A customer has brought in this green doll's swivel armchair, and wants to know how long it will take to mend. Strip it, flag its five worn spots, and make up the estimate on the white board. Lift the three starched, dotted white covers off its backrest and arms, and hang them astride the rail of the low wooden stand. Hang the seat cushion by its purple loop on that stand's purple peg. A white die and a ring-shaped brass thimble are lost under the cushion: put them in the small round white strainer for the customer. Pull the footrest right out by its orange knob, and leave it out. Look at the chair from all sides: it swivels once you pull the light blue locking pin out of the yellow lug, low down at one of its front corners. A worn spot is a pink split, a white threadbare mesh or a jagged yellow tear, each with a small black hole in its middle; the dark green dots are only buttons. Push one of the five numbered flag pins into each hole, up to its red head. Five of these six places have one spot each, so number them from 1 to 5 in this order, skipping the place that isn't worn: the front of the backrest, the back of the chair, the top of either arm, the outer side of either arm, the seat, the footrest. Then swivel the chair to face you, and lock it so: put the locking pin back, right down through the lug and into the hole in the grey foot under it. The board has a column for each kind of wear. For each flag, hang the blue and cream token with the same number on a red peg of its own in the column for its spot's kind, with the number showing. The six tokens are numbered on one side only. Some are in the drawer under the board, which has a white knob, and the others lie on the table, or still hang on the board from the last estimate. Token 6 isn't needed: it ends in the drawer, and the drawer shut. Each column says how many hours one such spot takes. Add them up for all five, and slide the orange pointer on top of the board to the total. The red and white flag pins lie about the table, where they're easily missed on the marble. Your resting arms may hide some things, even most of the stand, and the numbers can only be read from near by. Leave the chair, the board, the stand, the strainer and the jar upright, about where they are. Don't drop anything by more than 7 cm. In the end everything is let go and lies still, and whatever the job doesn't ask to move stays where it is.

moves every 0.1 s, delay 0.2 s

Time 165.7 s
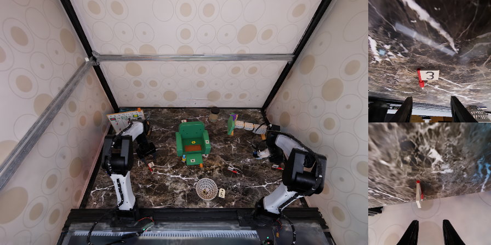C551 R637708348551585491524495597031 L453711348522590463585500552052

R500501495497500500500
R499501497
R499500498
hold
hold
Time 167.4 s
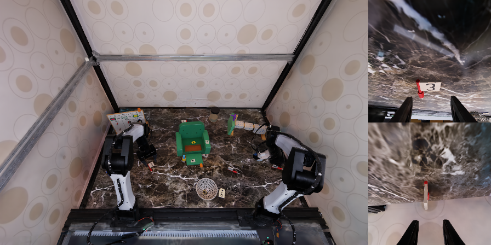C551 R638709346551585488524500597031 L453717348523591465585499553052

L499517496
L499514496
L499512495
L499510494
L499510494
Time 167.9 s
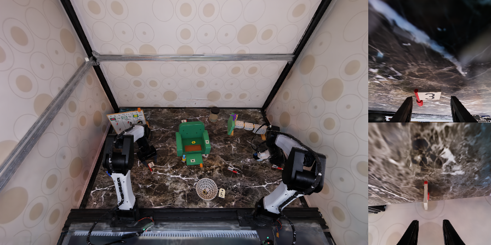C551 R638709346551585488524499597031 L453719348523591465585499553052

L500508495
L500505498
L500502499
L500502499
L500502499
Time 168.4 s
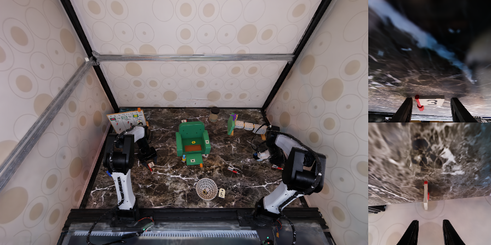C551 R638709346551585488524499597031 L453721347523590463585500553052

L500501499500499500460
L500500499500499500460
L499499499500500500467
L498500499500500501469
L498500499500500501469
L498499499500500501469
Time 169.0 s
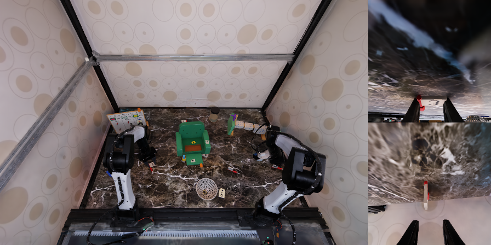C551 R638709346551585488524499597031 L453721347524590463584499554031

L498500499
L498500499
L498500499
L498500499
L498500499
L498500499
L498493496498499502490
L497487493496497503490
L499474504502491507490
L501461516508485511490
L508458536520476513490
L514458551529469515490
L518464553533464512490
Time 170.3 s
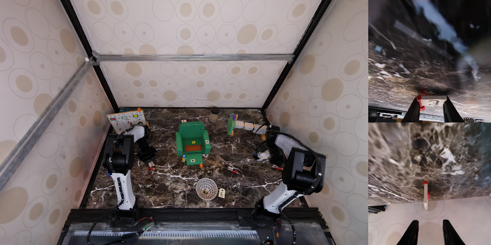C551 R638709346551585488524499597031 L453717349520593468577505564031

L518469554533462508490
L517471552533460503490
L516469552534460499490
L517467552535461493490
L518463552536461489490
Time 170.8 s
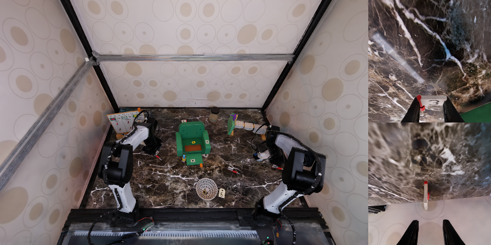C551 R638709346551585488524499597031 L461710363513599509545487588031

L518464549534465486490
L519465545531468485490
L520472532523480489490
L521478521515489493490
L518480514511496496490
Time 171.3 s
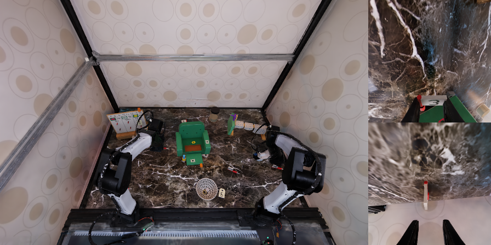C551 R638709346551585488524499597031 L468707374512591540506459591031

L513483510508499498490
L508484510507500499490
L504485509507500499490
L503485509507500500490
L503485509506501500490
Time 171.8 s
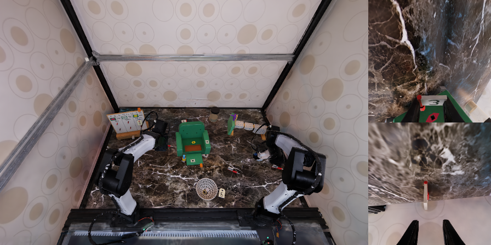C551 R638709346551585488524499597031 L472706375513589544502455590031

L503485509506501500490
L503485508506501499490
L503486508506501499490
L503486507505501499490
L502487506504501500490
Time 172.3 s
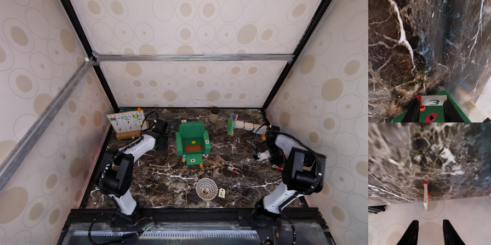C551 R638709346551585488524499597031 L472705376513588545502454589031

L502489505503501500490
L501491504
L500496501
hold
hold
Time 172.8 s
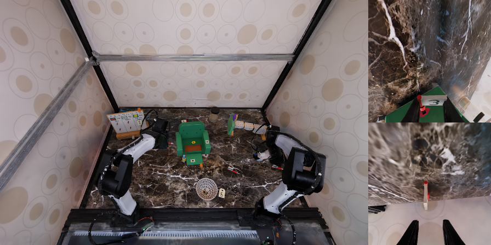C551 R638709346551585488524499597031 L473702377514586549502450587031

hold
hold
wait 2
L503501500
L506502500500501500490
L506502500
